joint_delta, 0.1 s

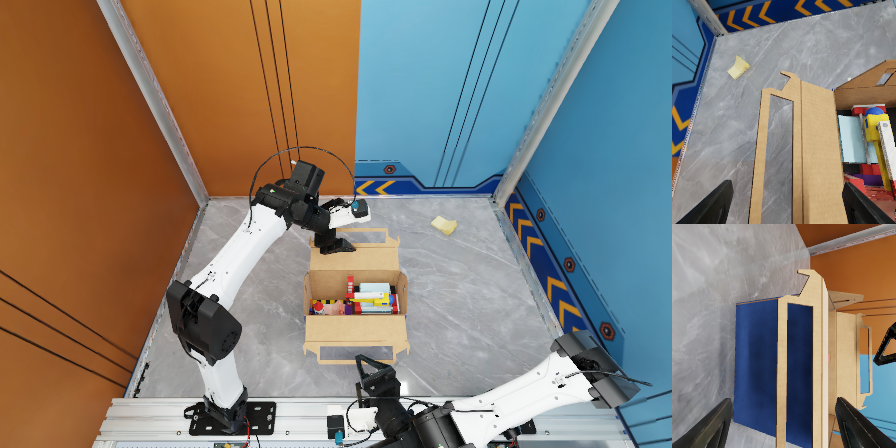R joints 109 79 52 -38 64 -14, 53 5 174, 79 46 -40, 44 1 90, 78. L joints -28 103 109 -62 34 57, 347 20 276, 16 -71 -69, -97 0 -22, 78. Camera -135 49 875, 65 1 -76, 0 -100 -1

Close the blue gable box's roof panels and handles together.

R496488483542526447501 L506506498509513510501
